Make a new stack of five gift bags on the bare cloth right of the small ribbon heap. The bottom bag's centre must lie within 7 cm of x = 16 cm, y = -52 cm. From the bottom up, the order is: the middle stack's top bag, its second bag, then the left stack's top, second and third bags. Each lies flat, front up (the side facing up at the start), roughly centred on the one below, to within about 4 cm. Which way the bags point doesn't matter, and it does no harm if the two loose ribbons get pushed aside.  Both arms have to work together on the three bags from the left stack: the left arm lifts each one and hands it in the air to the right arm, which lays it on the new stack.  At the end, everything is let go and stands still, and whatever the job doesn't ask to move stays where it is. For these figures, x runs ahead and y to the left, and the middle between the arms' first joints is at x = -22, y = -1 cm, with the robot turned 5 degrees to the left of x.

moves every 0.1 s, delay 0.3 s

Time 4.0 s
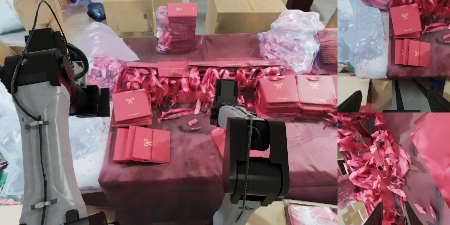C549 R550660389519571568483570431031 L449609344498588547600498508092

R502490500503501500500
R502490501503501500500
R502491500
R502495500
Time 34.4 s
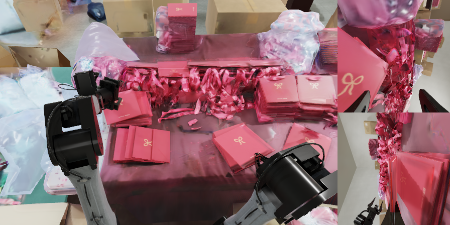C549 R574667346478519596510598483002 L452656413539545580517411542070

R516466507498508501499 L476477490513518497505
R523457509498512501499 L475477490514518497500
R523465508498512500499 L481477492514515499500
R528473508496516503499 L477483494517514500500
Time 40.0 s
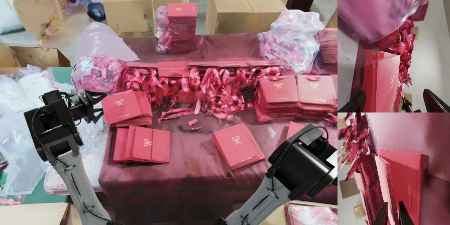C549 R625677354557548567468588464017 L437668407574520564519402508082

R489467482503499497500 L497480500507500505483
R490456485503498496509 L498479500507500505475
R490452489502497497507 L498479501507500505483
R493450493502497496500 L498481501506500505492
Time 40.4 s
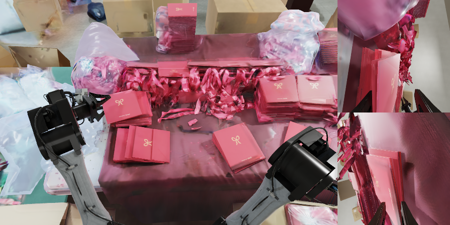C549 R621679349556550566466587463024 L441668408575520563520402507054

R484455498503493494500 L498482501506500505483
R474464502504489494500 L498481501506500505483
R465471504503486495500 L499481500505500505492
R459477506503484496500 L500480500505500504483
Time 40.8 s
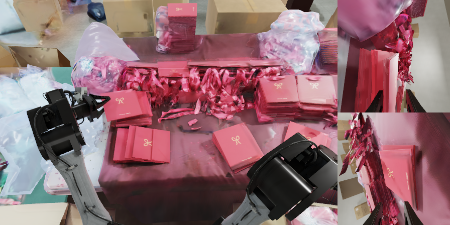C549 R617667346556549567466587464032 L441667408575520563522403504029

R454480509504482495500 L500480500505500504483
R454483510504482495500 L501481500505500504500
R453486509504482496505 L501481500504500504500
R452486509504482496505 L501479500503500503500
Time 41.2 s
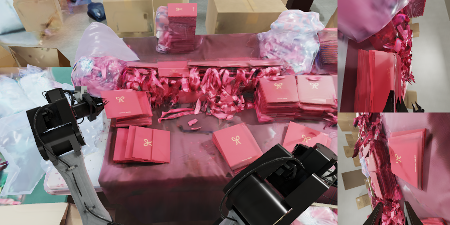C549 R608659345551545574473589464032 L441665408575520563524403502004

R453486508504482496500 L500477500503500502500
R453486507504482496500 L505467499502500501497
R453486507504481495500 L510457498501500499497
R454487507503482495500 L514452497499500498497
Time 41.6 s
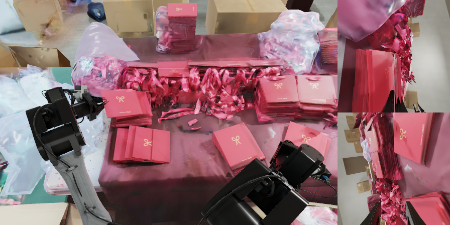C549 R593656348539541582481591464036 L441664407575520563525403502003

R453487507503482495500 L523457495497501495497
R452487506504482495500 L531468493494501493497
R455488506504483495500 L535478492492501491497
R455489505503483496500 L538481491489501489497
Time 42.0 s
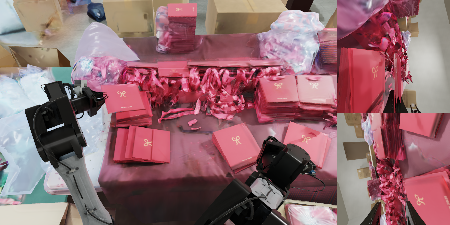C549 R579653350526537589490593465036 L444656407576520562524403502003

R454489505503483496500 L538481490488500489497
R458489504504485495500 L534480491489500489497
R458490504504485495505 L534481491490499490497
R457492503502486496505 L535484491490499491497
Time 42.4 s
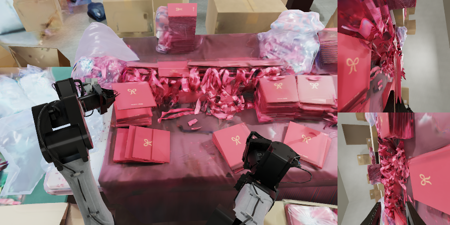C549 R565650352512533594498594467036 L457652404579517559516402507003

R459492503502487497500 L534487491489499491497
R460491504503490496500 L535488492491498493497
R461492505503492496500 L535490492493498494497
R465493504503494497500 L533491493494497495497
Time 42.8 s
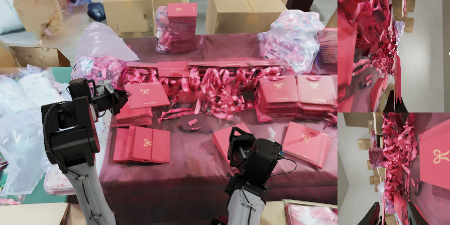C549 R550647354496529596507595471040 L470649401582515556508401515003

R468499505501499498500 L533494494495497496497
R468504507499502498500 L532495495497496498497
R472508507498504499500 L530495496498496499497
R488506505498507499500 L519493499499496499497
